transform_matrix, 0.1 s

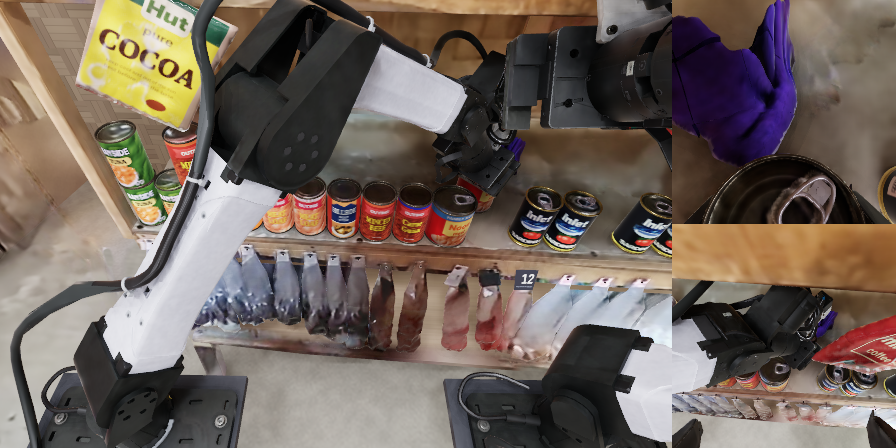R 191 -176 317, 82 -1 -57, 1 -100 4, 92. L 392 -226 54, 42 -47 -77, -74 -67 0, 69. Camera -129 12 494, 67 1 -74, 2 -100 0
right matrix: 0.566 0.008 0.824 0.191 0.035 -0.999 -0.014 -0.176 0.824 0.036 -0.566 0.317; gripper: 0.092
left matrix: 0.518 -0.743 0.423 0.392 -0.574 -0.669 -0.472 -0.226 0.634 0.002 -0.773 0.054; gripper: 0.069

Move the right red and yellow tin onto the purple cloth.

right matrix: 0.565 0.008 0.825 0.191 0.034 -0.999 -0.014 -0.176 0.824 0.036 -0.565 0.317
left matrix: 0.522 -0.738 0.427 0.392 -0.574 -0.675 -0.464 -0.223 0.631 -0.003 -0.776 0.056; gripper: 0.057
